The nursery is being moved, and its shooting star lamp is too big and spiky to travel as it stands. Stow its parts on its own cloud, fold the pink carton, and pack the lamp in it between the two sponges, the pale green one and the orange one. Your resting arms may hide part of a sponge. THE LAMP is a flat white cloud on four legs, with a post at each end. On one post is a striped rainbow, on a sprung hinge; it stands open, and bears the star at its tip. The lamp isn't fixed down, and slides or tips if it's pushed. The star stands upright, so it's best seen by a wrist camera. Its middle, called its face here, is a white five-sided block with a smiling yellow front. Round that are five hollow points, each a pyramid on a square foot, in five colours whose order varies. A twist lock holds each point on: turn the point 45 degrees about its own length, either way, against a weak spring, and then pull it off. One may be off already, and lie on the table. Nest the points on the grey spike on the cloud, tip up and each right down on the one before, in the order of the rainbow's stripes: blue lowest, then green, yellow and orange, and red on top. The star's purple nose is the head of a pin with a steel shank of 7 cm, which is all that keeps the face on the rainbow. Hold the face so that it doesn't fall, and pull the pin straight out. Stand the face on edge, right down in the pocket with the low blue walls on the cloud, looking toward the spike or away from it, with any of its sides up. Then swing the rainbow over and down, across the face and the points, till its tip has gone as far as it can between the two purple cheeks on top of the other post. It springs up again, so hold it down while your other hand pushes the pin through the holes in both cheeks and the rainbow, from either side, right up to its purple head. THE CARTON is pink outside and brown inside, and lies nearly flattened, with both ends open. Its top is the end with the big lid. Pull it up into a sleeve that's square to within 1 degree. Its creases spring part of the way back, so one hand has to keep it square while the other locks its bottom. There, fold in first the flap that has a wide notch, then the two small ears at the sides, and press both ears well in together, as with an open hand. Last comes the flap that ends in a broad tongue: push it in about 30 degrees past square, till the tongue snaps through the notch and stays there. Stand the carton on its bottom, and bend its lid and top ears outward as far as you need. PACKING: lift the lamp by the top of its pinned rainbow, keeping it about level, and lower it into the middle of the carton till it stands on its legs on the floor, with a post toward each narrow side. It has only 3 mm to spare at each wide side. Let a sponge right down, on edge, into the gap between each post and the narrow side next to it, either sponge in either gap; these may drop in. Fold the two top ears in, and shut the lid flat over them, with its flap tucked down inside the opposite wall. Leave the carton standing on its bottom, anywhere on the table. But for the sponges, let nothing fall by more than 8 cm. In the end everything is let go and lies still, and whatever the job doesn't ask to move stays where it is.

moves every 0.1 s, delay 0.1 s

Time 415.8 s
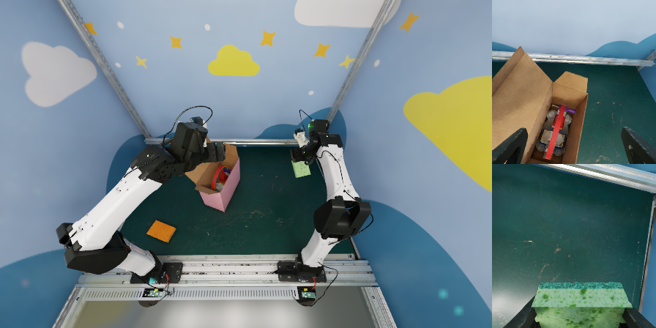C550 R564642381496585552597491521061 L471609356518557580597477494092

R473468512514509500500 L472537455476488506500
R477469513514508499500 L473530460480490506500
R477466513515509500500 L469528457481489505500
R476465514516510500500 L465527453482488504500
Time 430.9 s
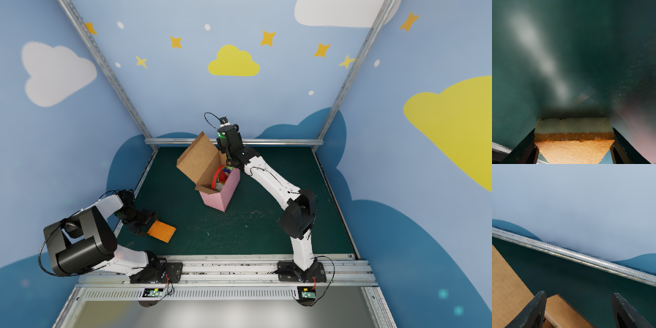C550 R482624393477539589594484531058 L390701312523597492532500595063

R497517476483475499500 L513496483492500494495
R496518479485479499500 L512496485492500495495
R496516481487482500500 L509497487493500496495
R496514483489485500500 L508498489494499497495
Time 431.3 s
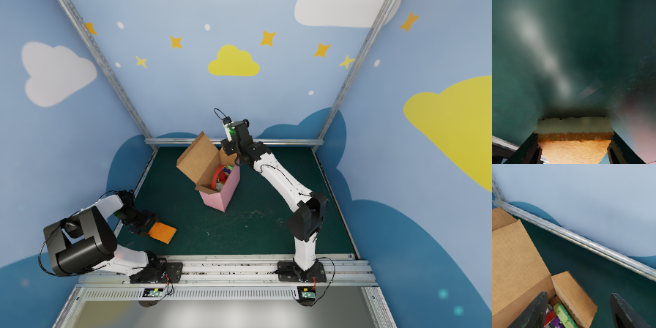C550 R483626387461551577586490551057 L392701310525596489532502595059

R497510485491487501500 L507498490495499497495
R499507487493489501500 L506497491495499497509
R500505488494490502500 L506497491495499497500
R501506488494490502500 L506497491495499497500
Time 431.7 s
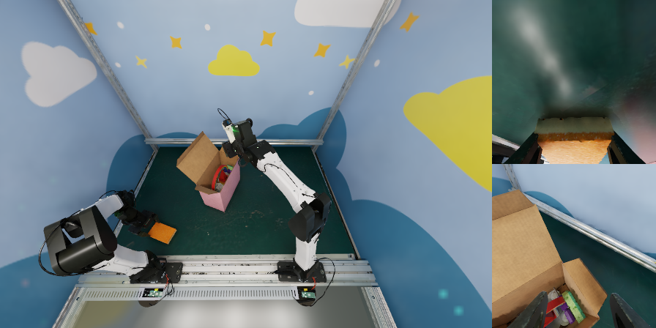C550 R483626384455554571582493557057 L392701310526596489532502595059

R500508490494491501500 L506497491496499497500
R499509494495493500500 L506497491496499498500
R498509496496495500500 L505498493496500498500
R498508498497496500500 L505498494497500498500
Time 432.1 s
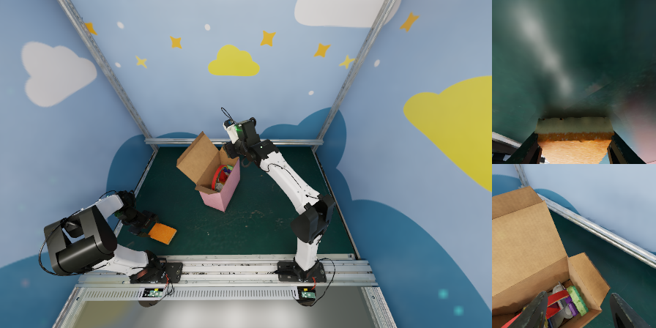C550 R483626382451555567579496561057 L392700310526596488532503595059

R499507499497497500500 L504498494497499498500
R499506500498497500500 L504498494497499499500
R499506500498497500500 L504498494497500499500
R499505501498497500500 L504498494497500499500
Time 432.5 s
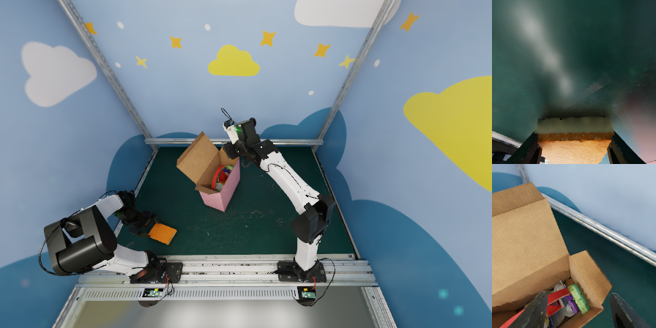C550 R483626381451556567579496561057 L392700310527596488532503595059

R499506501498497500500 L504498494497499499500
R499505501498497500500 L504498494497499499500
R499504501499497500500 L504498494497499499500
R499504502 L504498494497499499500
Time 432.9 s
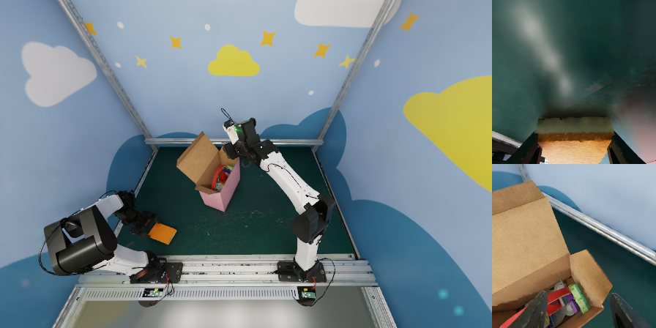C550 R483626381451557566579496561057 L392700310527596488532503595059

R499504502 L504498494497500499500
R499504502 L503498495
R499504502 L503498496
R499504502 L503498496
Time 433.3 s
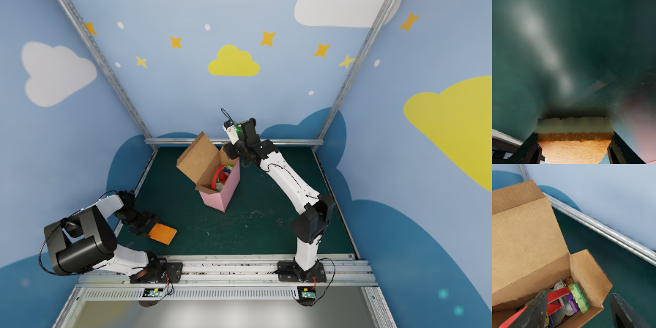C550 R483626381451557566579496562057 L393700309527595487532504595059

R499504502 L502499496
R499504502 L502499496
R498504501 L502499496
R498504501 L502499496
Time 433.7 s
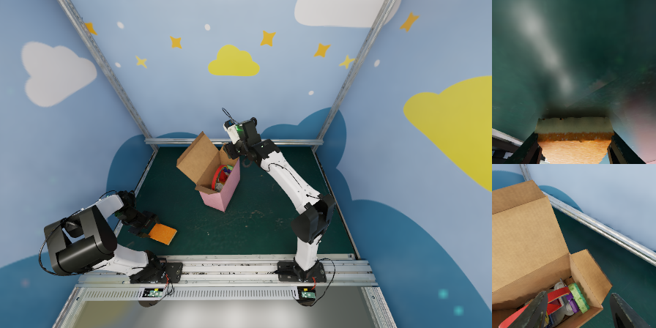C550 R484626381449556565578497563057 L393700309527595487532504595059

R498504501 L502499496
R498504501 L502499496
R499504502 L501499497
R499504502 L501499498
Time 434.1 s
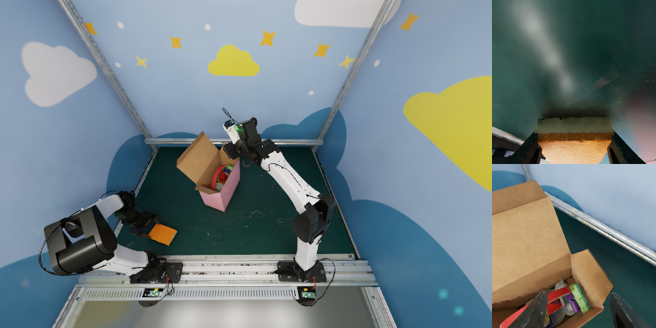C550 R483626381449556565577497563057 L393700308528595486532505595059

R499504502
R499504502
R499504502
R499504502
R503499508500497502495 L499490500501500503500
R506494514501494503495 L499480500502500506500
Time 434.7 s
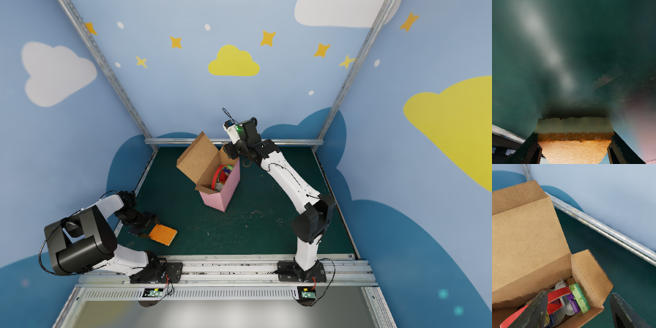C550 R484626382448556564576498564054 L394699308527595486532505595059

R512492523503489506495 L498467501504500509500
R513492528505484508495 L497457502504500512500
R506498521504485506495 L495465503503499510500
R501505522505482507495 L497466503503500510500
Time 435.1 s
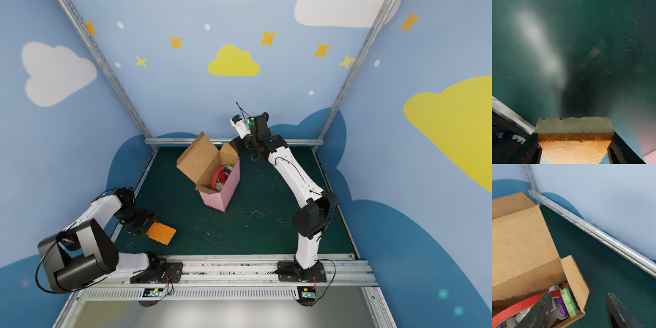C550 R492625390439551561571501570047 L394688309517598491533503594059

R498510523506479509495 L499467502504501510500
R494518527508476511495 L502462508509506511500
R494524531509476512495 L504459514514510512500
R486527527509475512495 L507463517516513511500
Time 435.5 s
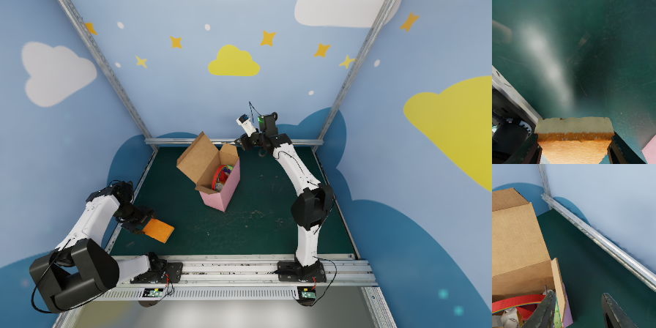C550 R494631398427544552559503581040 L396679310508600497539499592059

R477527519510474513495 L509467519517514510500
R470525509511474513495 L511470521519515510500
R468524501511474514495 L512470524520516510500
R475514497509481510495 L514469526522516510500
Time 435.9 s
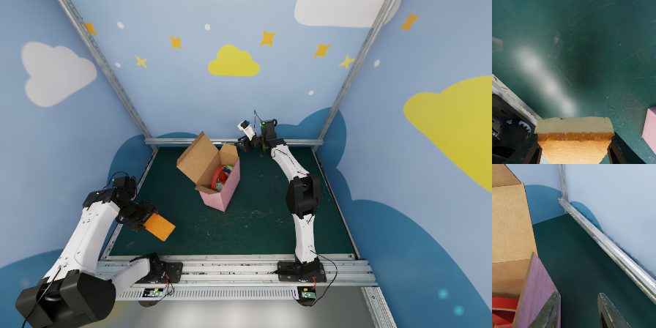C550 R488642405412532536539503592033 L402670312501599511554490584059

R484508495506488507495 L515467528523516510500
R490504495503493504495 L517463529524516510500
R493504496501495502495 L519459531525516510500
R494506496499496501495 L518454531525514510500
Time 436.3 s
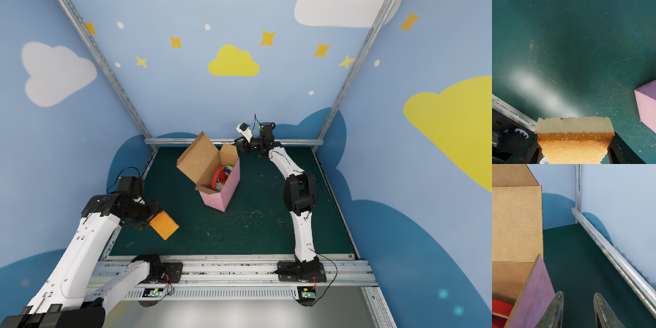C550 R485642404408525530531499595025 L411661315498596529573482566059

R495508497498497500495 L518451530525512509500
R495508498498498500495 L513455527522508507500
R496508498498498500495 L512453526521507506500
R496508498498498500495 L512450525521507505500
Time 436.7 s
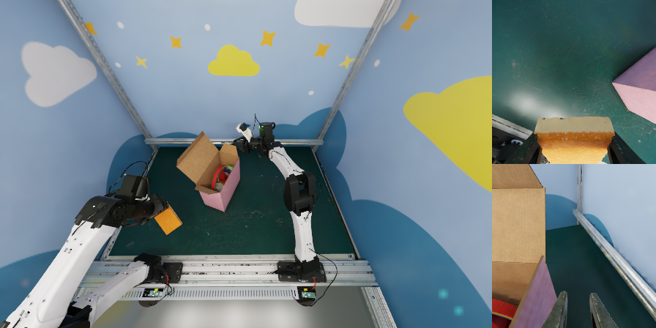C550 R485642404408525530531499595018 L417651318497590544583478552059

R496508498498498500495 L515446524521508505500
R495508498498498500495 L515444522521508505500
R495508498498498500495 L514444520520508505500
R497509499498499500495 L514445520518507505500
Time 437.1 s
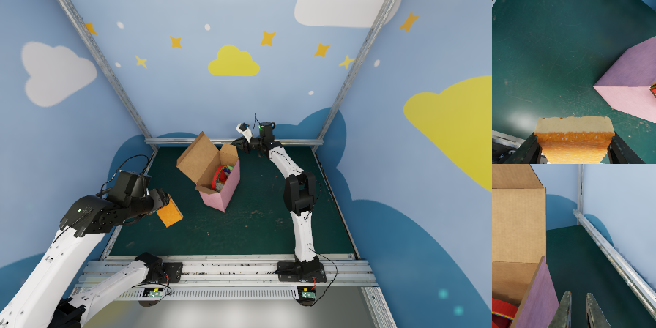C550 R485642404408525529530499595010 L423636321499582557589475538059

R497508499 L510456518515505504500
R497508499 L510456518515505504500
R497509499 L511454517515506504500
R497509499 L515445519517508504500
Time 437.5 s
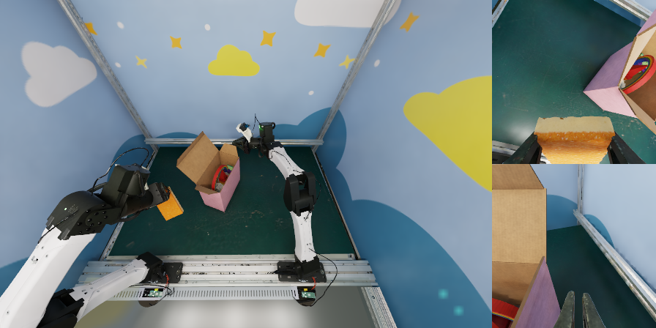C550 R485642404408524530530499595007 L427628322500578562592475531059

R497509499 L512453518516506503500
R497509499 L512455518516507504500
R497510499 L514454518517508505500
R497509499 L519446520519510505500
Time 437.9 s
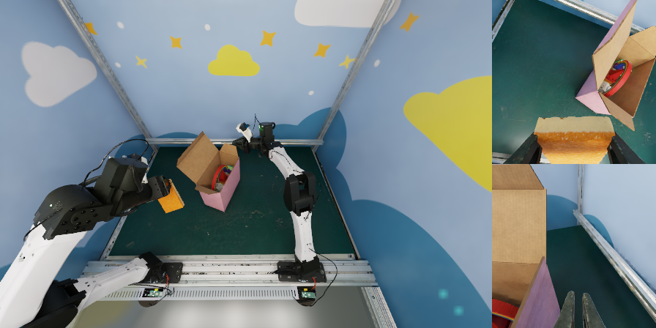C550 R485642404408524530530499595007 L431617324503572569595476521060

R497509499 L515454518517507503500
R497509499 L517456519517508504500
R497509499 L520456522518509505500
R497509499 L523454522519510504500
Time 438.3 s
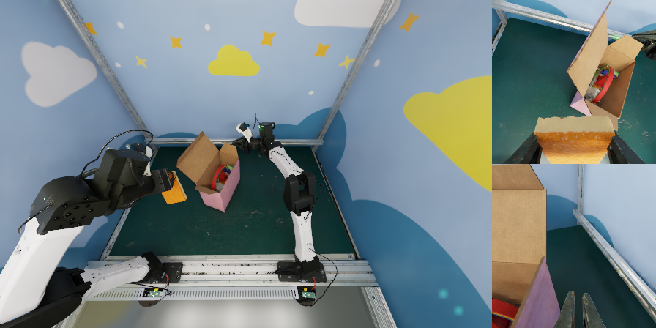C550 R485642404408524530530499595007 L437609328506567574598481509060

R497509499 L528456526523512503500
R498509499 L534458529526514503500
R498509499 L528464527523511501500
R498507499 L532471529523511501500
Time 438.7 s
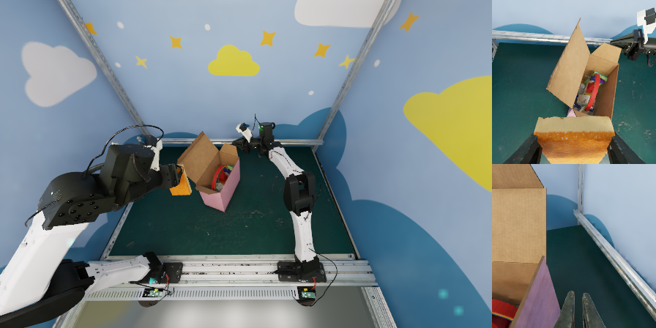C550 R485642404408524529530499595007 L445605331513559580599488493060

R498507499 L536477532525512501500
R498507499 L532478528523511500500
R498507499 L534478528524511498500
R498507499 L536475529526512496500
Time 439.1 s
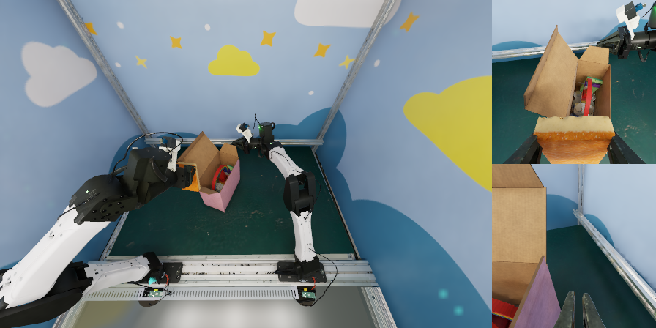C550 R485643404408524529530499595007 L453610337518553583598497481060

R499507499 L531475524523510495500
R499507499 L529478521522510495500
R499507499 L528478519522510493500
R498506500 L523477515519508493500
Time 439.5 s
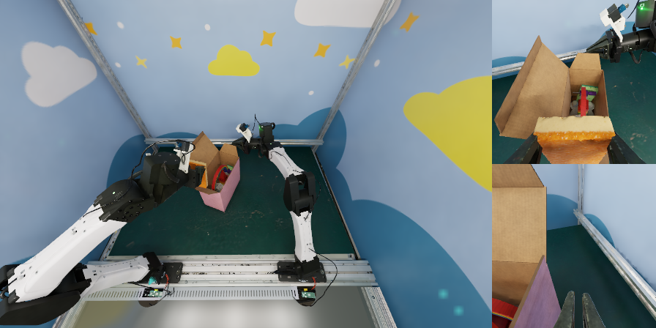C550 R485643404408524529530499595007 L460616342524546585596503472060

R498506500 L517478510517506492500
R499506500 L513475507517504491500
R499504499 L510480505516503491500
R499503499 L509476505514503491500
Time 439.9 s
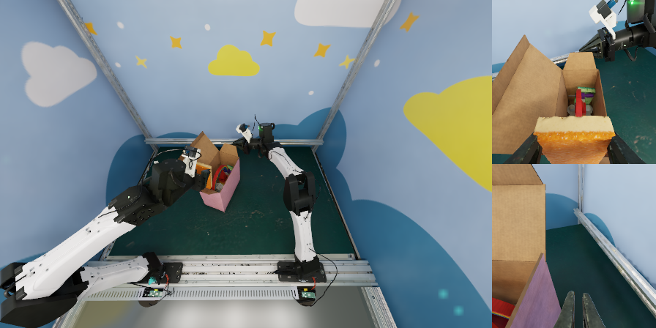C550 R485644404408525529530500595007 L462622342527544586594505468060

R499503499 L507472506514502491500
R499503499 L506471505513501490500
R499503499 L506474504513501491500
R499503499 L505475504512501491500
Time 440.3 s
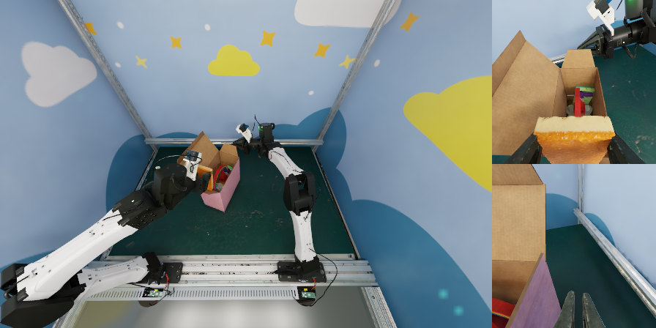C550 R485644404408525529530500595007 L462624342528542586594505467060

R499503499 L505476504512501492500
R499502499 L504477504511501492500
L504477504511501493500
L504476505510501493500
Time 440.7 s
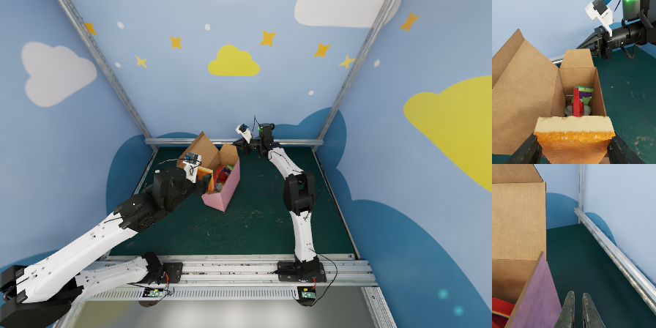C550 R485644404407525529530500596007 L462625341529540587594504467060

L505476505510501494500
L505476505509501494500
L505476505509501494500
L505476505509500494500
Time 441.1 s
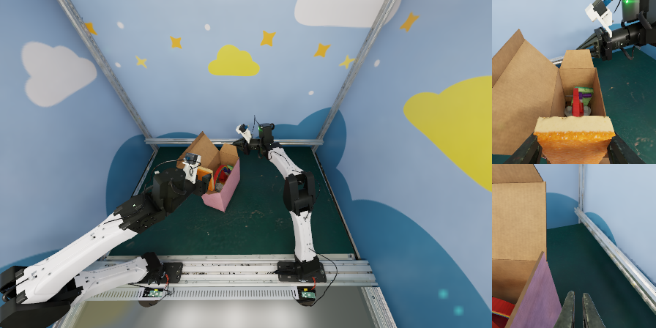C550 R485644404407525529529500596007 L463624342529539587594504467060

L505476505509501494500
L505476505509501494500
L505476505509501494500
L505476505509501494500
L504476505509501494500
L504476505509500494500
L504478504508500494500
L503479504507500494500
L503480504507500495500
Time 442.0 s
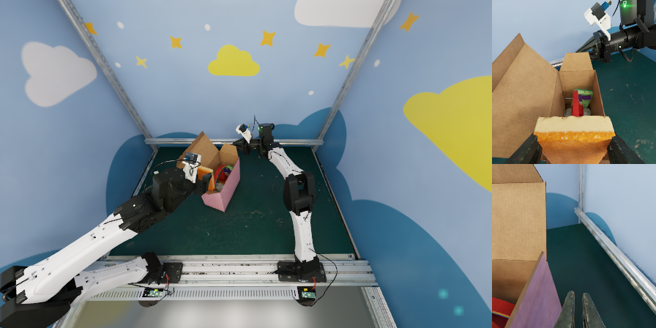C550 R485644404407525529530500596007 L463624342530538588594504466060

L503480504507500495500
L503480504507500495500
L503480504507500494500
L503480504507500494500
L502482504506500495500
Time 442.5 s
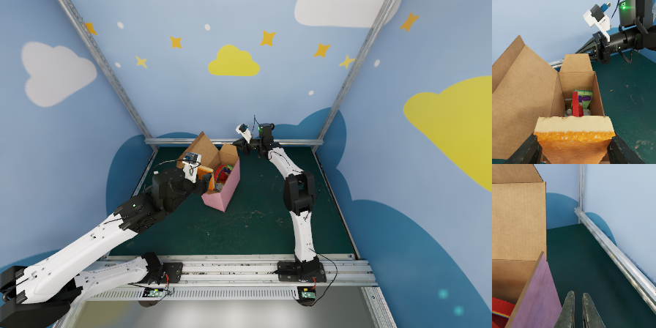C550 R485644404407525528530500596007 L463623342530536588594504466060

L502484503506500495500
L502484503505500495500
L502485503505500495500
L501485503505500496500
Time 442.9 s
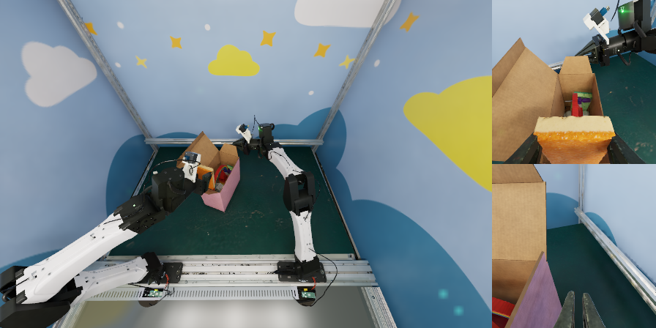C550 R485644404407525528530500596007 L463622342531536588594503466060

L501485503505500496500
L502485503505500496500
L502491504507499494500
L503496506509499492500
L502502505508499492500
L502501505508499492500
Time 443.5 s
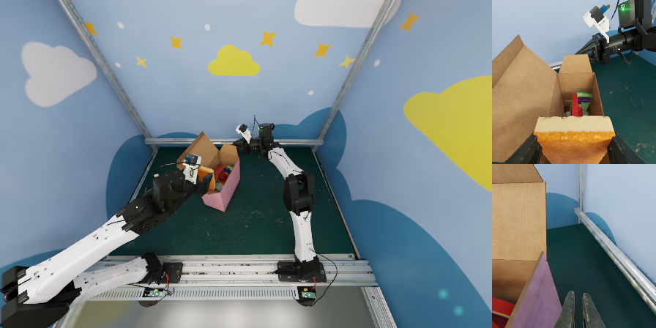C550 R485644404407525528530500596007 L463627342531534589594503466060

L502498504507499493500
L501497503507499494500
L501495502506499494500
L501490502506499494500
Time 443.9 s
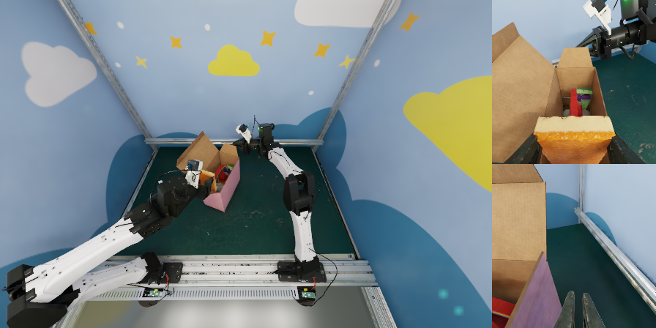C550 R485644404407525528530500596007 L463632342531533589594502466060

L501489502506499494500
L501489503506499495500
L501492502505499495500
L501494502505499495500
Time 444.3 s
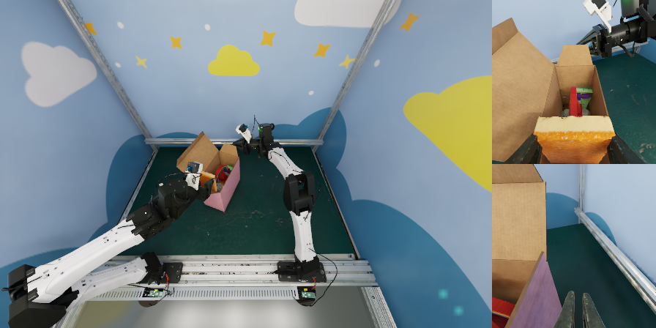C550 R485644404407525528530500596007 L463634342532532589594502466060

L501494502505499495500
L500491502505499495500
L501487503505499495500
L501485503505499495500
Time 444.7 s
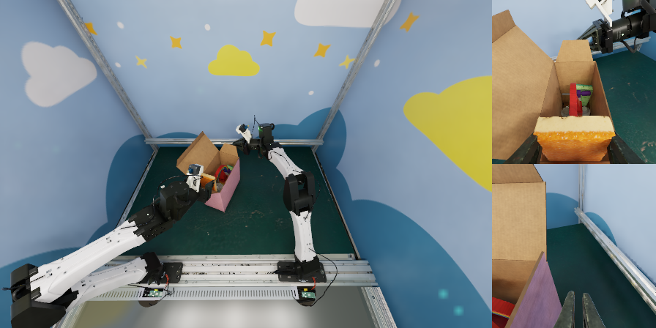C550 R485644404407525528530500596007 L463636342532532589594502466060

L501485503505499495500
L501486503505499495500
L501486503505499495500
L501486503505499495500
L500486503505499495500
L500486503505499496500
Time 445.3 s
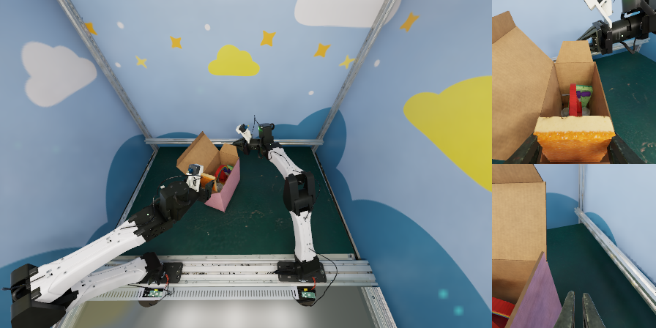C550 R485644404407525528530500596007 L464636342532531589594502466060

L500487502504499496500
L500489502503499497500
L500490502503499497500
L500490502503499497500
L500490502503499497500
L500490502503499497500
L500490502503499497500
L501491502503499497500
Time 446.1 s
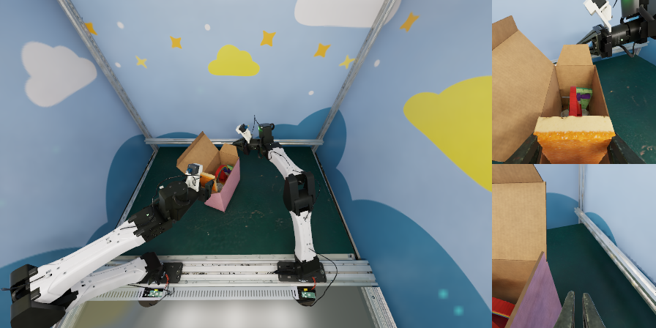C550 R485644404407525528530500596007 L463634342532530590594501466060

L501492501502499498500
L501494501
L500496501
L500496501
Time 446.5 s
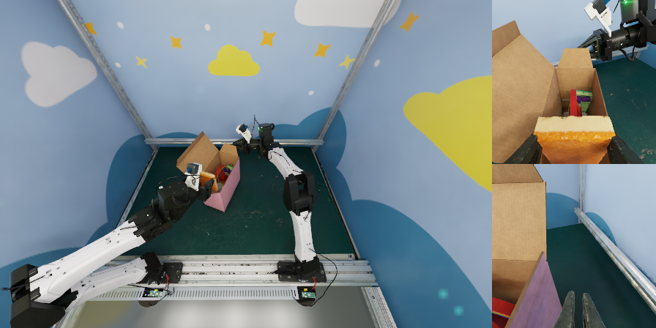C550 R485644404407525528530500596007 L464633342531528591594501467060

L500496501
L500496501
L500496501
L500496501
L500496501
L501496501501500499525
L501496500501500499525
L501496500501500499513
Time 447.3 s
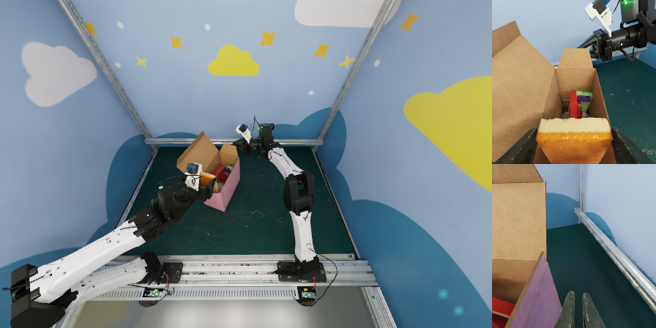C550 R485644404407525528530500596007 L464633342532528591594500467084

L500497501
L500498501
L500498500
hold
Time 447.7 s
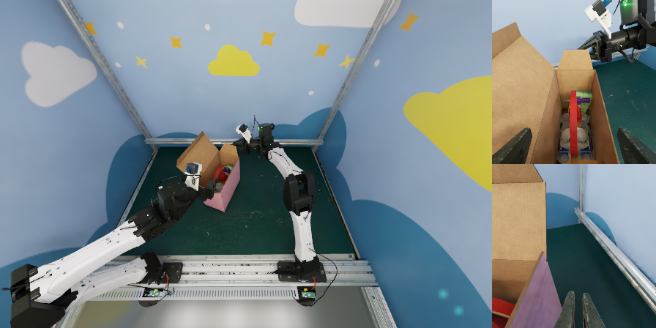C550 R485644404407525528530500596007 L464633342532527591594500467084

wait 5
L500498499497502501495
L500497497494504503495
L501496494489507506495
L500501491484510509495
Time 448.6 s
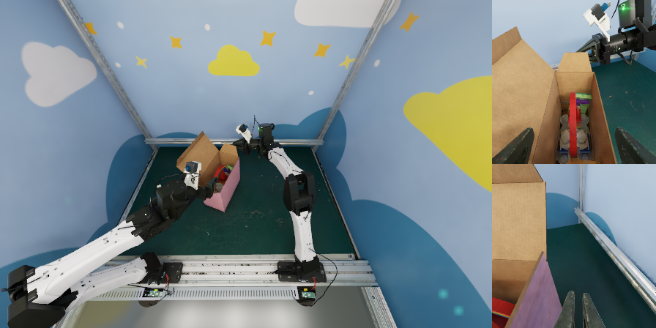C550 R485644404407525528530500596007 L464629342534528590594500465079

L500508489479512512495
L500517487476514514495
L501523484474515516495
L501525481473516517495
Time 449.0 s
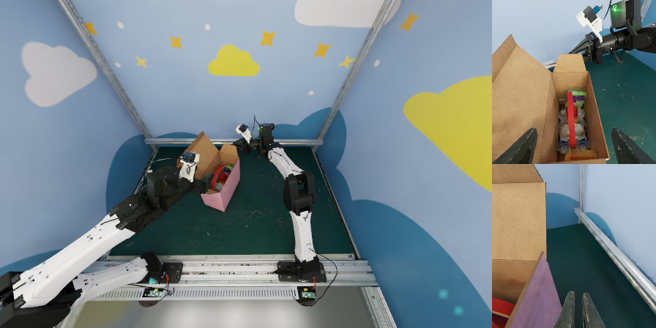C550 R485644404407525528530500596007 L463623341539545580590500456070

L501525483478513514495
L500526485484509510495
L498526487488506507495
L499522491491504506495
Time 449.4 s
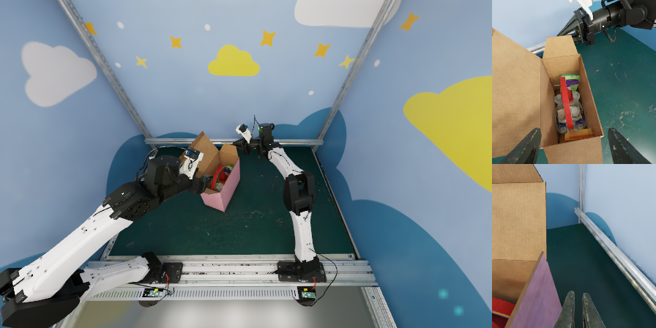C550 R485644404407525528530500596007 L464625338541556572587500450064

L499517494494503505500
L499514496495502504500
L499513497495502503500
L499513497495502503500
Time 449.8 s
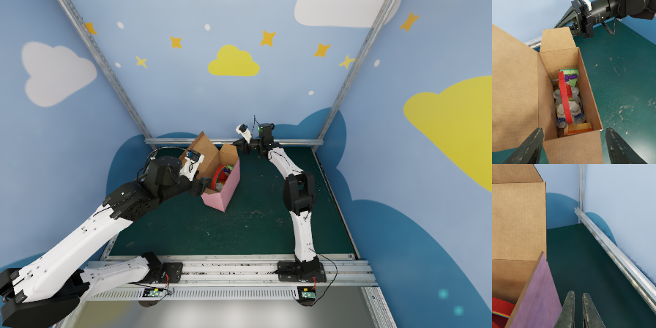C550 R485644404407525528530500596007 L463626337541557571586500449061

L500513497495502503500
L500513497496502503500
L500512497496502503500
L500513497496502503500
L499512497496502503500
L500512497496502503500
L499512497496502503500
L499512497496502503500
L500512497496502503500
L500512497496502503500
L499512497496502503500
L499512497496502503500
L499512497496502503500
L499512497496502503500
L499513497496502503500
